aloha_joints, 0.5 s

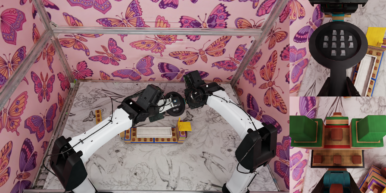R joints 22 104 96 -54 19 93, 432 -179 201, 55 -12 -83, -81 -31 -49, 31. L joints -45 93 87 -36 -4 38, 341 -10 250, 57 -46 -68, -82 -30 -49, 25. Camera -116 71 879, 64 -1 -77, 0 -100 1
[-0.780, 1.623, 1.512, -0.631, -0.078, 0.661, 0.26, 0.392, 1.813, 1.683, -0.935, 0.338, 1.617, 0.33]

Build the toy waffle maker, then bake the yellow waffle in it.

[-0.782, 1.635, 1.529, -0.634, -0.069, 0.662, 0.43, 0.402, 1.811, 1.685, -0.936, 0.328, 1.621, 0.17]
